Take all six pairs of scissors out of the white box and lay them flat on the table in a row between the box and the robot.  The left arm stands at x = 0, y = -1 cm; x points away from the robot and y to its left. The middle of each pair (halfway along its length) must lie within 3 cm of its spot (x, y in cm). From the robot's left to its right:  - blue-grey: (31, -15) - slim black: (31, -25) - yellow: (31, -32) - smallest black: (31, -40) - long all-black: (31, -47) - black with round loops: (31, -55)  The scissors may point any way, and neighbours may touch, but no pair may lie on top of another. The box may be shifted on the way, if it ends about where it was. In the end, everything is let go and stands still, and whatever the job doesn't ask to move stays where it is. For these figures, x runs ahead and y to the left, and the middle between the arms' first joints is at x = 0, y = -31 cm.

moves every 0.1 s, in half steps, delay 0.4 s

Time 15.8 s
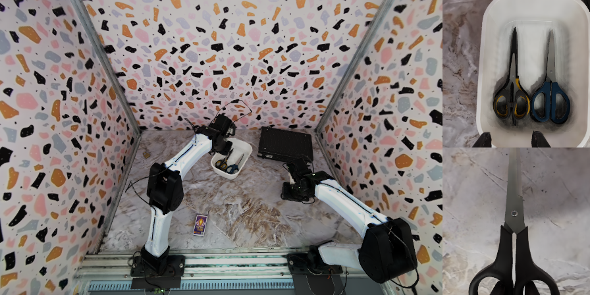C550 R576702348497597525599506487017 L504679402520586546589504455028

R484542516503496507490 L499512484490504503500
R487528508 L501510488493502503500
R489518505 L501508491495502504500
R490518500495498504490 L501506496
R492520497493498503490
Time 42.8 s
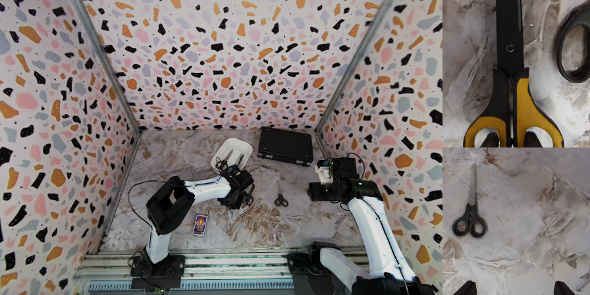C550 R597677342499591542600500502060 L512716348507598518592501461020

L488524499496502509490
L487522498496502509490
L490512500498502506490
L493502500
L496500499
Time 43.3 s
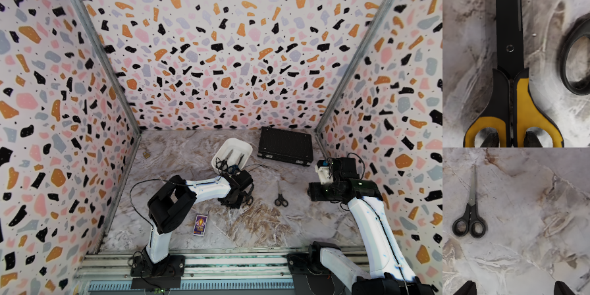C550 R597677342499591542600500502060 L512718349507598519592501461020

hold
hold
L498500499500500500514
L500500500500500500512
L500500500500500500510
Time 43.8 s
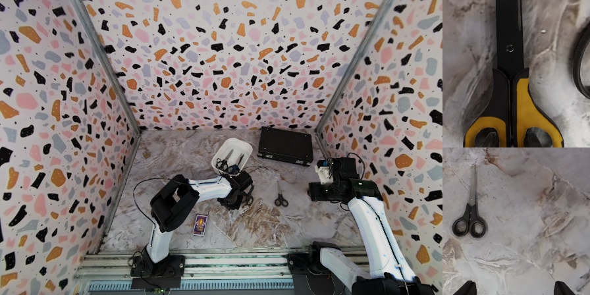C550 R597677342499591542600500502060 L511720349505598518592503460020

hold
hold
hold
L500472500
L500446500
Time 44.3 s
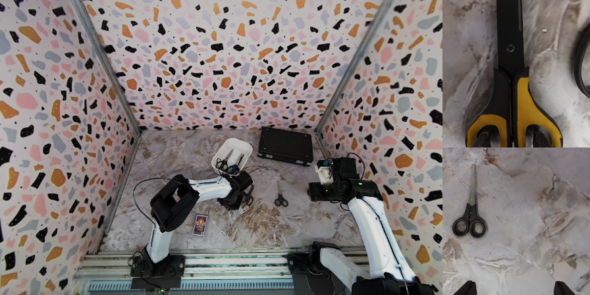C550 R597677342499591542600500502060 L511720349504598518592503460031

L505402523500502497500
L513364548503504492500
L516368595506508487500
L515398621506512487500
L514452637502518490500
L517502642497522493500
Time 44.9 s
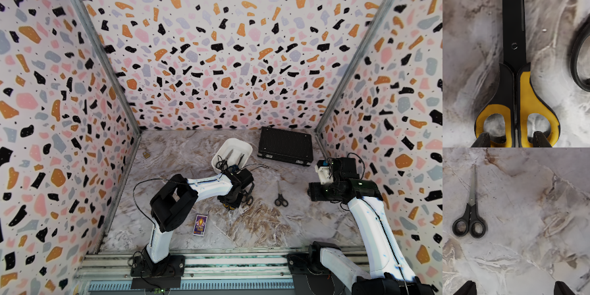C550 R597677342499591542600500502060 L511714351503599517592504460031

L521524627497524493500
L527516617500524490500
L528500586501522488500
L528492564501520488500
L519496525497516493500
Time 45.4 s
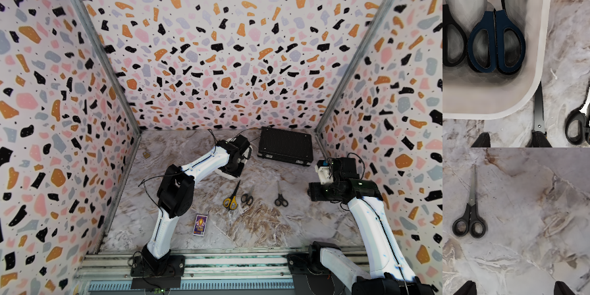C550 R597677342499591542600500502060 L514698382512596525591499458031

L513500502495510497500
L511504488494508498500
L511500491495506497500
L515500496499504494500
L516500499499504494500
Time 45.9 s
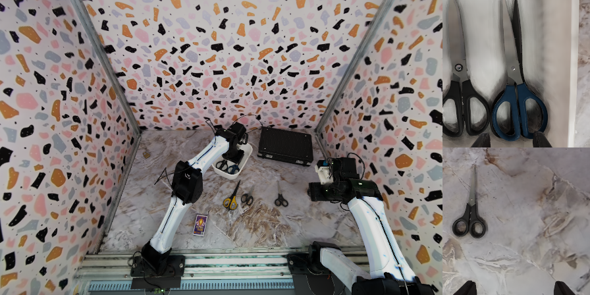C550 R597677342499591542600500502060 L517699399518595526587497450031

L513500499
L512500501
L509500501
L506498502
L503498502
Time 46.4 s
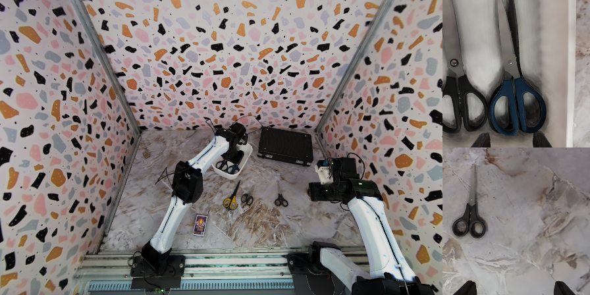C550 R597677342499591542600500502060 L517700398518595523585496448031

L500498503
hold
hold
hold
hold
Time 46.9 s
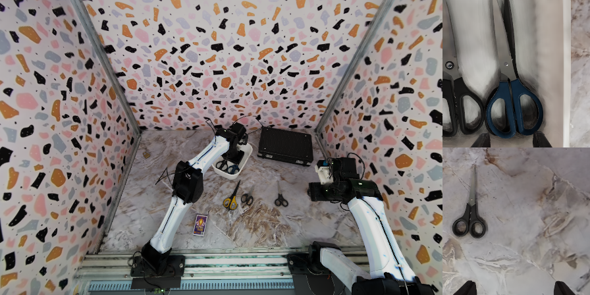C550 R597677342499591542600500502060 L518700398520595523585495448031

hold
L499522494493492500500
L501544491484484498500
L501560488478480499500
L502570487476478500500
L499548487480482501500
L500518490488488499500
L499498494494492498500
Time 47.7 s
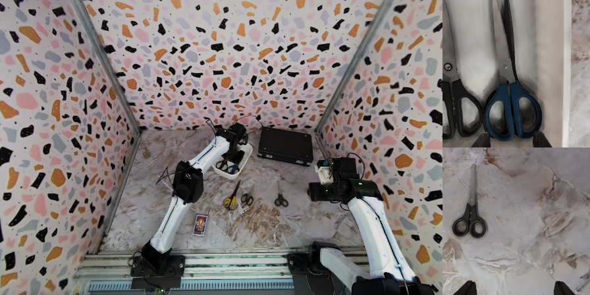C550 R597677342499591542600500502060 L518702398520595522586494450031

L501492496497494498500
L499494494497494500500
L499496494497494500500
L498496496
L497498498
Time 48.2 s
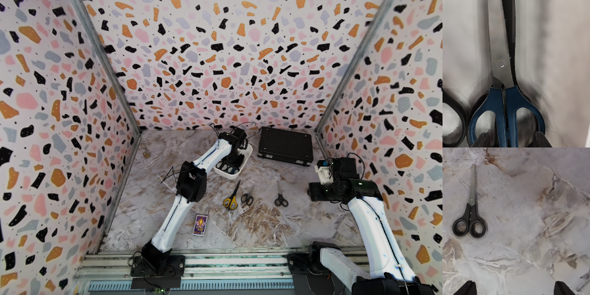C550 R597677342499591542600500502060 L519710397518597515589490456031

hold
hold
hold
hold
L497518500496500502500
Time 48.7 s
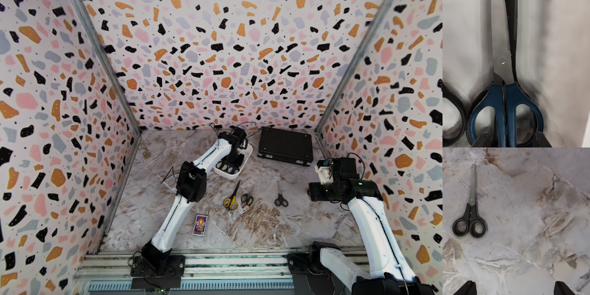C550 R597677342499591542600500502060 L518709397518597514590490459031

L494534498495500504500
L493546495492500504500
L491554491490500508500
L493546493491500506500
L495536494494500505500
L497518498
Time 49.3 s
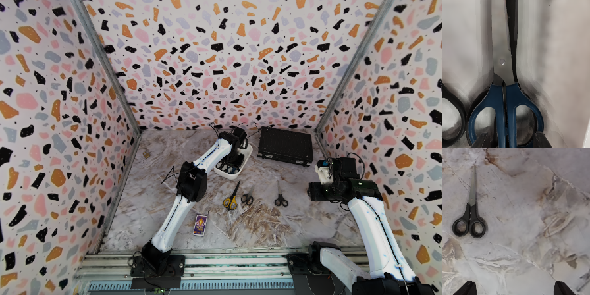C550 R597677342499591542600500502060 L518710397518597514591490459031

L498508499
L498508499
L498508499
L497510498
L497508498
